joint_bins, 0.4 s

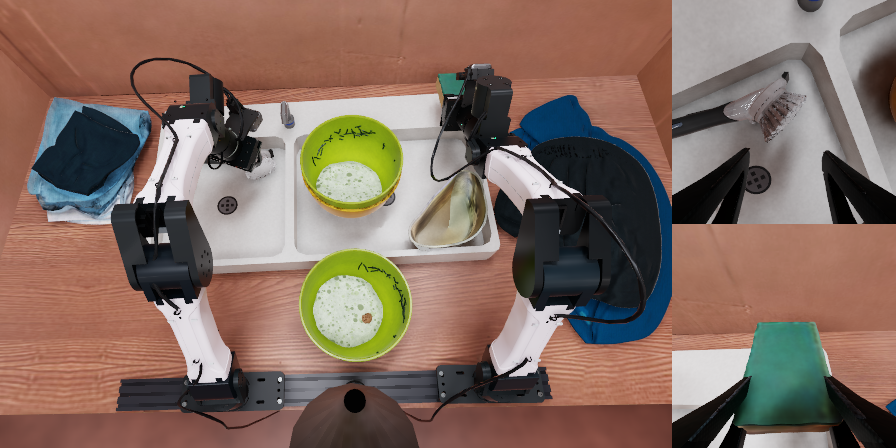R joints 2 115 78 8 -1 1, 577 -240 173, 88 3 -48, 2 -100 -3, 55. L joints 1 122 103 -53 10 23, 484 230 124, 30 -17 -94, -40 -91 4, 52. Camera 3 19 887, 38 2 -93, -3 -100 -4

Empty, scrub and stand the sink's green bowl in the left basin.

106 110 144 74 109 148 40 125 125 128 129 129 128 143
